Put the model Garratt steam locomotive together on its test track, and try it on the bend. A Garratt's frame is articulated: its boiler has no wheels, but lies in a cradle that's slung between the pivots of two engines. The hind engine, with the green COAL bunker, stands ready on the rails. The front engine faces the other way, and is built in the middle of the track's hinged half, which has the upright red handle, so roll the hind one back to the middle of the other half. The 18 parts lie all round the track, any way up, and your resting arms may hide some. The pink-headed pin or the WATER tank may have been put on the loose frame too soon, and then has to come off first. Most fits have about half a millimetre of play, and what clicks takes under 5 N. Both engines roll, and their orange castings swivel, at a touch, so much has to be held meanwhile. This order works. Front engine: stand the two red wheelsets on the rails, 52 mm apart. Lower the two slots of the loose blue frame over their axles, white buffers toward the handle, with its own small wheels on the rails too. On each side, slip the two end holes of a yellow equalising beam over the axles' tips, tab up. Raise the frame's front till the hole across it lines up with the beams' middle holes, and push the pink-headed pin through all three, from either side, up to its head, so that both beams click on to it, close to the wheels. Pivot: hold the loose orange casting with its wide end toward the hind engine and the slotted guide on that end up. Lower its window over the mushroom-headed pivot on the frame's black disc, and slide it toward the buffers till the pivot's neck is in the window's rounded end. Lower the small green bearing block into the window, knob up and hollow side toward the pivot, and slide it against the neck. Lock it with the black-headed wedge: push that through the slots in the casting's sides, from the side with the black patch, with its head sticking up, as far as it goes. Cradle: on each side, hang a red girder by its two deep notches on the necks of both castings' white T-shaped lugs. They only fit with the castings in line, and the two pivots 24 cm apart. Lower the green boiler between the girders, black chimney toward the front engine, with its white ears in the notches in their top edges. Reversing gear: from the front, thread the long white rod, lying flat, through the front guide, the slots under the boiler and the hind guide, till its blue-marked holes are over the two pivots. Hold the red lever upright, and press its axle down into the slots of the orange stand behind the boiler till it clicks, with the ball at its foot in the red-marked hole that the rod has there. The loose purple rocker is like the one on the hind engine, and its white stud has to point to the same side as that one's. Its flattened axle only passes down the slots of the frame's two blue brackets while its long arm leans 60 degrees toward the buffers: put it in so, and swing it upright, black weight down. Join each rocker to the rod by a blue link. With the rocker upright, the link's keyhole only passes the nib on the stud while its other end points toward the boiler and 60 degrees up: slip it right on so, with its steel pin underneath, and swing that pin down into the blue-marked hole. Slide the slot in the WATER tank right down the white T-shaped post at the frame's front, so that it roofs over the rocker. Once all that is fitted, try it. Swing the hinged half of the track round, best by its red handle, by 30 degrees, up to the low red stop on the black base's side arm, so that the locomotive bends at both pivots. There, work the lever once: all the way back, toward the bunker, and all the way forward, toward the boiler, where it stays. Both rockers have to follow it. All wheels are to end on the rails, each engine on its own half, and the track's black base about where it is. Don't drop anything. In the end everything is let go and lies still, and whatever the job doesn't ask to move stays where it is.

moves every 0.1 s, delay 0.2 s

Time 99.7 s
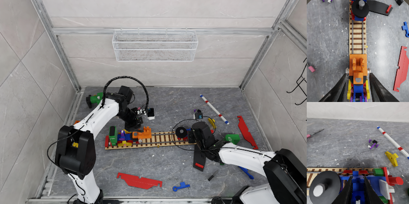C550 R554697371498558581600498504022 L485684365553585503508499400046

R497493502
R497497501
R498498501
R498498501
R499498501
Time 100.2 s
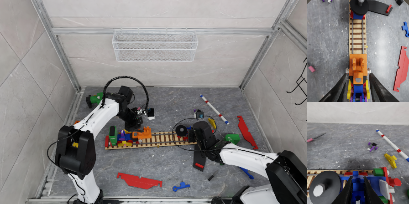C550 R554695372498556583600499503022 L485684365553585503508499400046

R499498501
R499498501
R499498501
R499498501
R499498501
R499498501
R499498501
R499498501
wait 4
R501504500
R502507500500500501490
R502509501
R500509500
R501509500
R502510499
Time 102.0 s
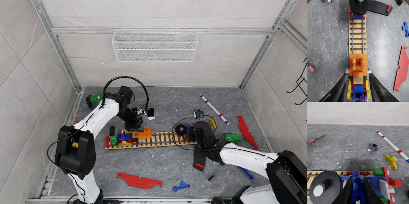C550 R553694373497555584600500504022 L485684365553585503508499400046

R502511499
R502511498
R502511498
R502512498
R502512497
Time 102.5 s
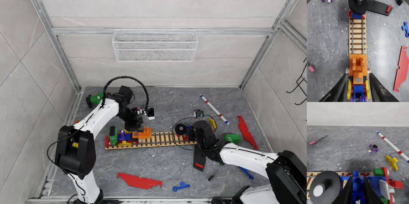C550 R553693373496554584600501504022 L485684365553585503508499400046

R502510497
R501505498
hold
hold
hold
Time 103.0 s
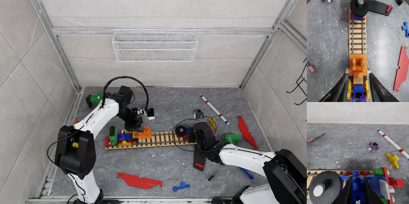C550 R553696372496555583600501504022 L485684365553585503508499400046

hold
R500503500499500499490
R500506499497500499490
R500509498495500499490
R500509498495500500490
R500509498494500500490
R500510498493500499490
R500509498494500499490
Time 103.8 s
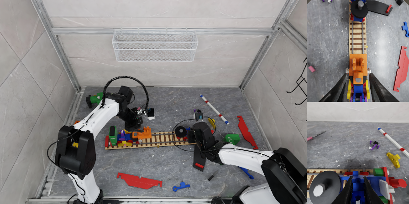C550 R553698372496557582600500505022 L485684365553585503508499400046

R499508499492500499490
R499509500490500499490
R498509501489500499490
R499510500489500499490
R499509500489500500490
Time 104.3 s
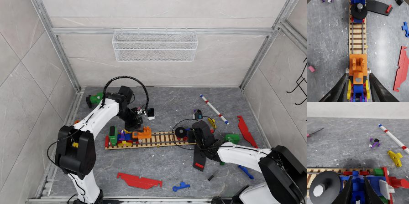C550 R554701373497562579600500505022 L485684365553585503508499400046

R498509500489500501490
R497508502491500503490
R496505504493500504490
R498505502495500504490
R499504501496500504490
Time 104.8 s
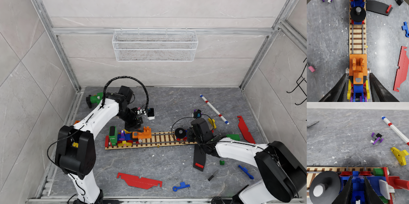C550 R554705374496568573600501505022 L485684365553585503508499400046

R500504501497500504490
R500504500497500504490
R500503500498500503490
R499502499
R499502499
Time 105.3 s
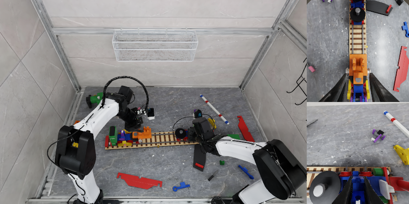C550 R554707374493570571600505505022 L485684365553585503508499400046

R499502499
R499502499
R499502499
hold
hold
hold
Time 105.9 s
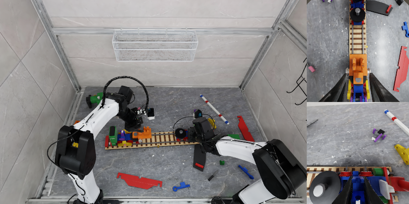C550 R554707374493570571600506505022 L485684365553585503508499400046

hold
hold
hold
R500501499499500500514
R500501499499500500513
R500501499499500499510
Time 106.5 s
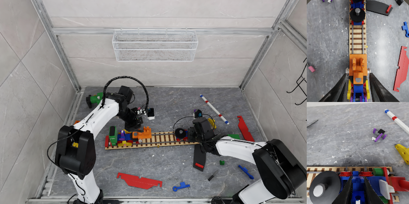C550 R554707374492570571600507504024 L485684365553585503508499400046

R502506495496500497500
R503507494496499497500
R503507494496499497500
R503507494496499497500
R503506495496500497500
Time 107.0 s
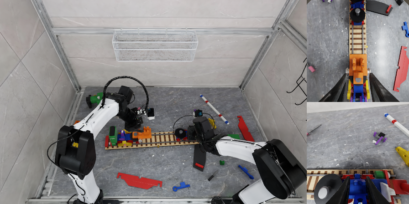C550 R553705375491568573600509504034 L485684365553585503508499400046

R502504496497500498500
R501502498
hold
hold
hold
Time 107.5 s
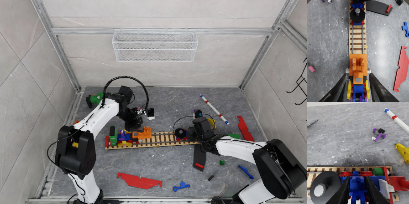C550 R554707374493571570600507504034 L485684365553585503508499400046

hold
R499497498
R499495496
R500489491
R502483486
R503479483
R505482481
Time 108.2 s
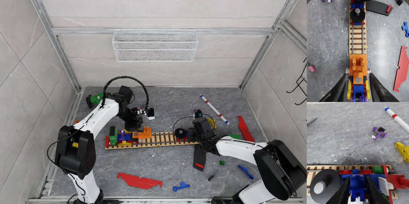C550 R554705372492571570600506505034 L485684365553585503508499400047

R509489484498504499500
R512495486496507499500
R518497495495514500500
R521493504495520501500
R523492512495524502500
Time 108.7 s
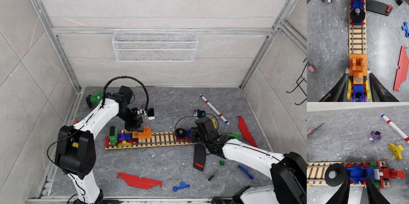C550 R556699368494572570600506501034 L485684365553585503508499400047

R526497514494527502500
R530507512492529501500
R532512510491529500500
R529511508492527500500
R528509508493526500500
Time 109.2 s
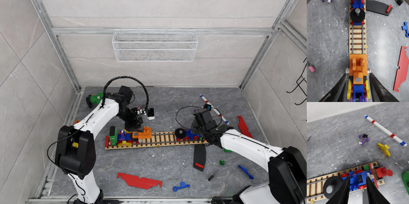C550 R562695375511575565596510473034 L485684365553585503508499400047

R528509507493526500500
R529510508492528500500
R530513508492529500500
R531514507491529500500
R531516505491529499500
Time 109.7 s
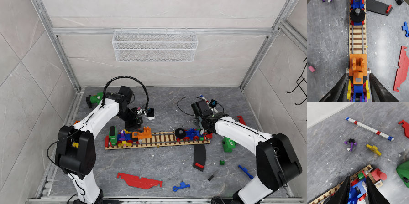C550 R570695382527579555583510445034 L485684365553585503508499400047

R531516504491529499500
R531517503491529499500
R529518501490528499500
R525516496491522498500
R522516493492518497500
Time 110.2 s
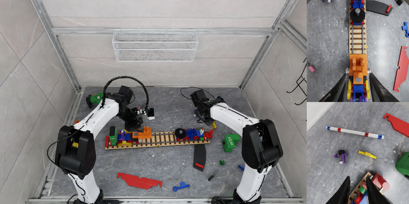C550 R578699389538584538561508421034 L485684365553585503508499400047

R519515490492516497500
R518514493493514496500
R518513494493513496500
R517513492493511496500
R516513492493510496500
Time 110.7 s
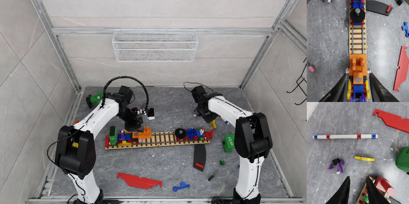C550 R582702391542586527546505411034 L485684365553585503508499400047

R515513492493510496500
R514513492493509496500
R513512491494507496500
R512510489494505496500
R510509489495504496500
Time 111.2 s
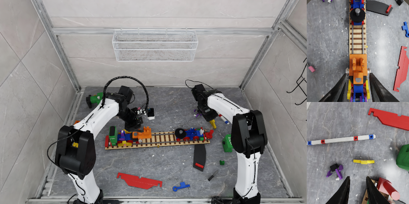C550 R584704393544587522538504408034 L485684365553585503508499400047

R509508490495503496500
R509508490495503496500
R509508490495502496500
R508508491495502496500
R507506493496501497500
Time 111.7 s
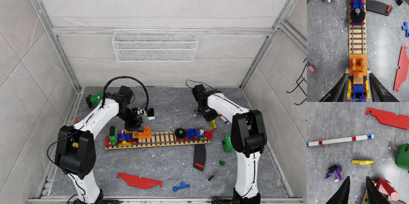C550 R585704391545587520536502407034 L485684365553585503508499400047

R505504495497501497500
R502502497
R501501498
hold
hold
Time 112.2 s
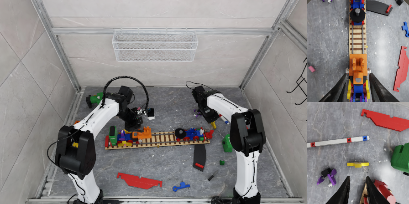C550 R587706390548586516535498406034 L485684365553585503508499400047

hold
R499503502501499501500
R500505504
R504512506
R507518507
R507518506
R506517505
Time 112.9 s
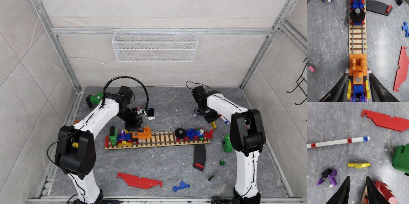C550 R588707391548586517534499406034 L485684365553585503508499400047

R504514505
R504512505501497501500
R504512505
R504512505
R503512504
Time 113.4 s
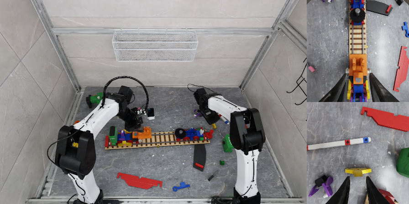C550 R591712391549586516534499406034 L485684365553585503508499400047

R502511503
R502509502499499501500
R501508501
R501506501
R500504501
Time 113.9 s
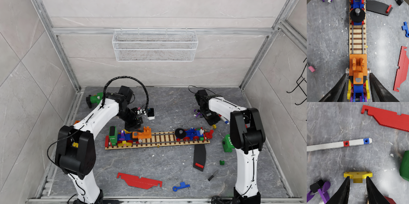C550 R593715392549586516534498406034 L485684365553585503508499400047

R499503502
R499503502
R499503501
R499503501
R499503501
R499502501
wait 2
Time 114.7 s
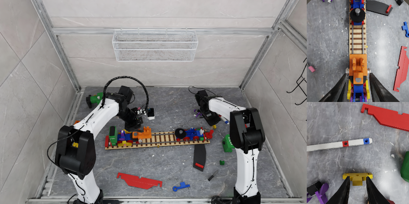C550 R593716392549586516535498406034 L485684365553585503508499400047

R498501499
R498501499
hold
hold
R499500500500500500479
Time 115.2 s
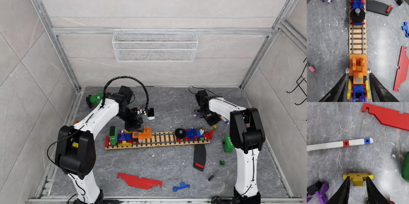C550 R593716392548586516535498406034 L485684365553585503508499400047

R499499500500500500479
R499499500500500500488
R499499500500500500495
R499500500500500500495
R499500500500500500495
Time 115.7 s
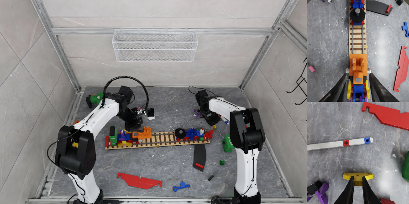C550 R593716392548586516535498406018 L485684365553585503508499400047

R499498500500500500490
R499496500
R499489500
R500483500
R497471498500498500490
R494459498501496500490
R491447496502493500490
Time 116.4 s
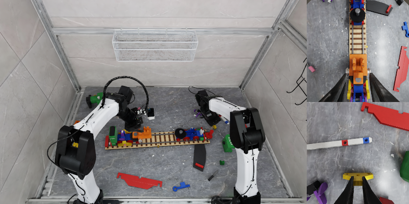C550 R593716391548586514535496407018 L485684365553585503508499400047

R488437494504489501490
R482431489505484501490
R478430484504479501490
R475442476502475501490
R475455470500473500490
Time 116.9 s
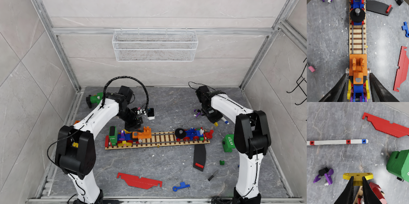C550 R588699388545587522547498412018 L485684365553585503508499400047

R475468469499472500490
R474473472499472500490
R473478475501472500490
R472481477502472501490
R471487477503472502490
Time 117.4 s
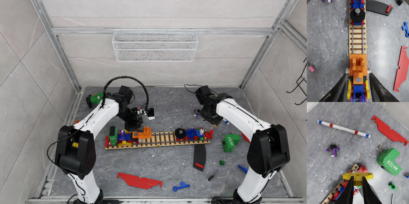C550 R578688376536588532574495432018 L485684365553585503508499400047

R470491479504472503490
R470497481505471503490
R469500482505471503490
R468506483505472504490
R467510485506472504490
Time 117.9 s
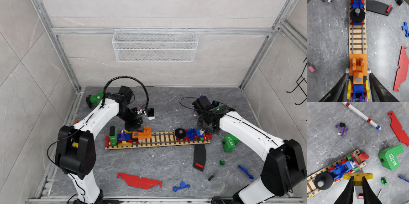C550 R568690364523589539592493462018 L485684365553585503508499400047

R474505493506480505490
R475508496507482505490
R475510499508483506490
R480507499507487505490
R480507502507488506490
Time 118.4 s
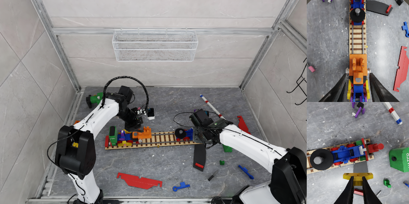C550 R561699355512590541599493487018 L485684365553585503508499400047

R481504508508490506490
R482507507508491506490
R483506506507492505490
R484502508507493505490
R486500512506495505490
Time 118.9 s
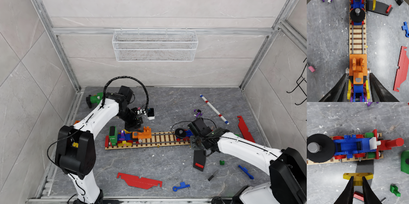C550 R557707353506590542600494499018 L485684365553585503508499400047

R488500514505496505490
R490501514505496504490
R491501514505497504490
R493499513505498503490
R494497514504498503490
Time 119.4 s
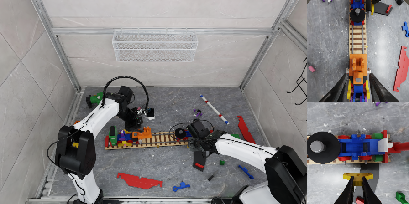C550 R554709354502590544600496503018 L485684365553585503508499400047

R494495514504499503490
R494494513504499504490
R493491513505499504490
R492490513506499504490
R492490512506499504490
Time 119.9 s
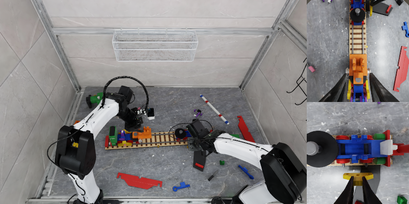C550 R555711355503590543600495504018 L485684365553585503508499400047

R492490512505499504490
R493490512505499504490
R494491510504499503490
R495491509504500503490
R495493506503500502490
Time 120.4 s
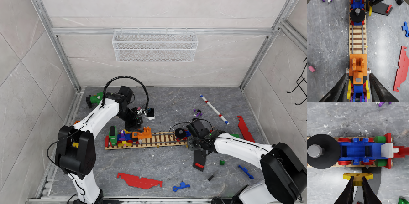C550 R554711356501589545600497505018 L485684365553585503508499400047

R496494505
R498496503
R499497501
hold
hold
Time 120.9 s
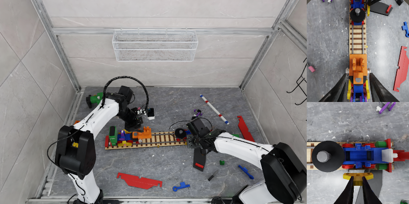C550 R553709358499588547600498505018 L485684365553585503508499400047

hold
R500499502502500500490
R500499505503500500490
R500498508505500500490
R500499509505500499490
R502501509504500499490
R502502511503500499490
R502502511503501499490
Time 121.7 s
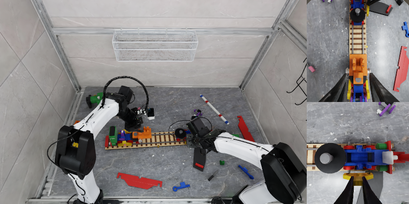C550 R552708359498588548600499505018 L485684365553585503508499400047

R501501510503501500490
R500500508
R500500507
R500500506
R500500506
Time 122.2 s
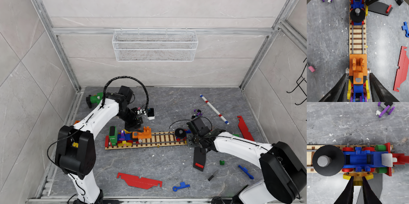C550 R553709360499587549600499505018 L485684365553585503508499400047

R500500505
R500500504
R500500502
hold
hold
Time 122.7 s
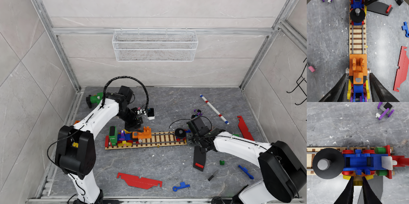C550 R552709362499586551600499504018 L485684365553585503508499400047

hold
R500500500500500499522
R500500500500500499522
R500500499500500499517
R502503496
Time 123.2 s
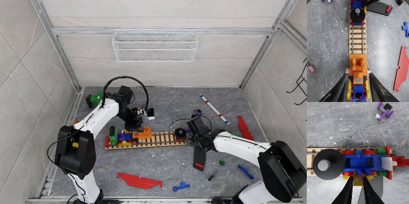C550 R552708363498586552600499504038 L485684365553585503508499400047

R503505495
R503505495
R502505495
R502505495
R503505495
R503504495
R503504496
R502504496
R502503497
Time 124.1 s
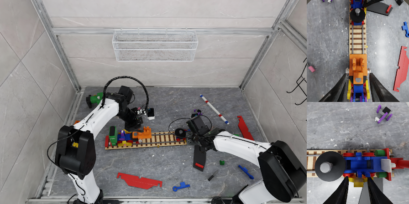C550 R552708363499585552600499504039 L485684365553585503508499400047

R501503497
R501502498
R501502499
hold
hold
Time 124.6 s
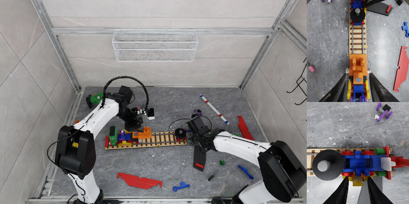C550 R553709362500586551600498504039 L485684365553585503508499400047

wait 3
R499497498 L495495500500497501514
R499494496 L489490499499495501514
R499489494 L476483498497490503507
R499484492 L464476498497485505500
R499483494 L468475498498486505500
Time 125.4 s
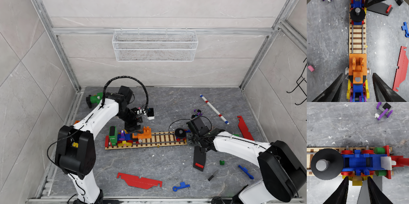C550 R553709361500587550600497504039 L483685364552585502511496401060

R499477494502500502500 L466476497498485505500
R499475494502501502500 L462482495496483506500
R499476495503501502500 L465488495496484506500
R498475496503501503500 L462490496496483507500
R497475498503501503500 L463491495496484507500
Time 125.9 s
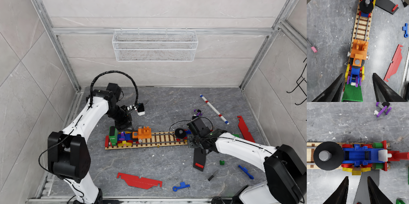C550 R554706357501588548600496506039 L469679363547588508530492405060

R497477499503501503500 L457494494496482507500
R496477501503501503500 L452496494495479508500
R496478503504501503500 L461496494496483507500
R495480504504501503500 L462501491495483507500
R495481505505501504500 L460505490494482507500
